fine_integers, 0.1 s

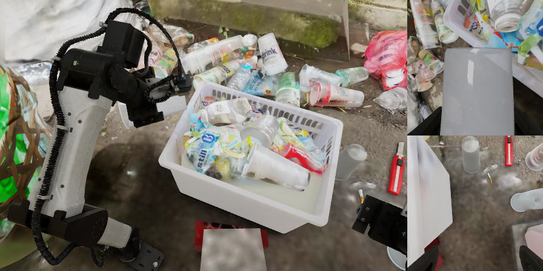R 277 -277 302, 47 -1 -88, 0 -100 1, 94. L 307 269 327, 47 -2 -88, -71 -60 -37, 77. Camera 20 -15 832, 44 24 -87, 46 -89 -1
27685,-27660,30203,30400,61,7622,9400,30701,26923,32665,-25657,12822,-6615,7713

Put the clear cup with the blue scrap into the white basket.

27670,-27652,30215,30403,56,7625,9400,30788,26595,32515,-25673,12977,-6606,7514
